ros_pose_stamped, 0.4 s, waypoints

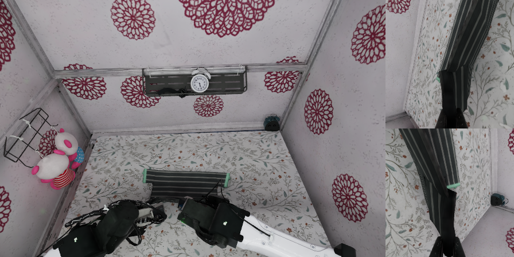R 216 -115 224, 68 -11 -73, 69 -26 68, 11. L 218 126 223, 73 -28 -62, -68 -27 -68, 11. Camera -61 -44 887, 69 -1 -72, -3 -100 -2
right_pose: {position: {x: 0.2158, y: -0.1147, z: 0.2242}, orientation: {x: 0.751, y: 0.547, z: 0.260, w: 0.262}}
right_gripper: {position: 0.0114}
left_pose: {position: {x: 0.2184, y: 0.1258, z: 0.2230}, orientation: {x: -0.684, y: 0.585, z: -0.410, w: 0.148}}
left_gripper: {position: 0.0114}

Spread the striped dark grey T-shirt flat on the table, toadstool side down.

right_pose: {position: {x: 0.2923, y: -0.1078, z: 0.3201}, orientation: {x: 0.747, y: 0.503, z: 0.343, w: 0.266}}
right_gripper: {position: 0.0000}
left_pose: {position: {x: 0.2916, y: 0.1131, z: 0.3200}, orientation: {x: -0.657, y: 0.547, z: -0.497, w: 0.151}}
left_gripper: {position: 0.0000}
